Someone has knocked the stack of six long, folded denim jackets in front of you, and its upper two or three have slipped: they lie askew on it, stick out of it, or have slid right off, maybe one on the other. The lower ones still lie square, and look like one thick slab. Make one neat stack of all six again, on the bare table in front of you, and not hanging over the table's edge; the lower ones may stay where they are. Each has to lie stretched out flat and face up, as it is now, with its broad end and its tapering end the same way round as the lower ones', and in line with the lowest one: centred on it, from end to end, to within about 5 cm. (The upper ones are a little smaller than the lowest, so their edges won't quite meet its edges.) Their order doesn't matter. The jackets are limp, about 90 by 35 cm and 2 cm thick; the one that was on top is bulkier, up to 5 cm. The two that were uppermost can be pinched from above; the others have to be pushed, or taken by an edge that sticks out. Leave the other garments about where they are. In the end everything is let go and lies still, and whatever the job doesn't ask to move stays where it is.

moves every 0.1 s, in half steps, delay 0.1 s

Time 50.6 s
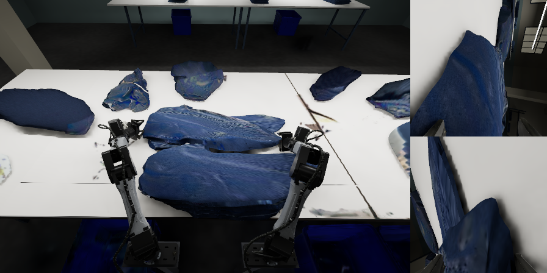C549 R614703426489560579508580441065 L408698442541532586515405528067

R488514505502496502479 L502556502490496497479
R488512505502496502485 L502552502492496497485
R487510507502496502478 L504550504492498497477
R487506507502496502485 L506548503494498497485
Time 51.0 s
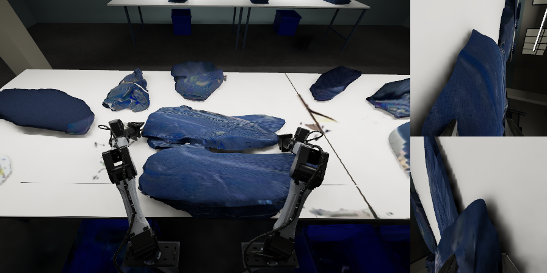C549 R614705425489560579507580440039 L407700442540533586514406529041

R487506507504496502478 L506542501494498499477
R485504507504496502485 L506530499496500498485
R485504507504494502492 L502512500498500500492
R486506505 L502512500
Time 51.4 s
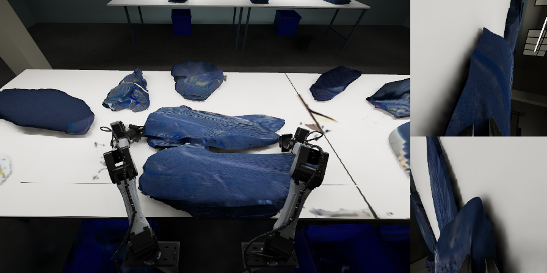C549 R614705426489560579508580441015 L408704442540534585513406531016

R486508505 L502512500
R490508503 L502512500
R490508503500498502486 L502510500498500500485
R492506503500498502486 L502510498498500500485
